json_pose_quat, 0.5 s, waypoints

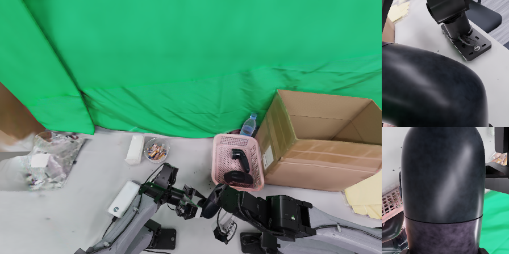R 120 -34 209, 52 38 -77, 24 80 55, 53. L 97 32 134, -17 -91 -39, -84 34 -42, 58. Camera -66 78 817, 63 1 -78, 4 -100 1
{"right": {"position": [0.120, -0.034, 0.209], "rotation": [0.229, 0.193, 0.920, 0.252], "gripper": 0.053}, "left": {"position": [0.097, 0.032, 0.134], "rotation": [0.332, 0.369, -0.747, 0.443], "gripper": 0.058}}

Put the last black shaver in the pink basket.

{"right": {"position": [0.112, -0.031, 0.202], "rotation": [0.206, 0.187, 0.928, 0.250], "gripper": 0.049}, "left": {"position": [0.096, 0.033, 0.132], "rotation": [0.329, 0.367, -0.748, 0.444], "gripper": 0.048}}
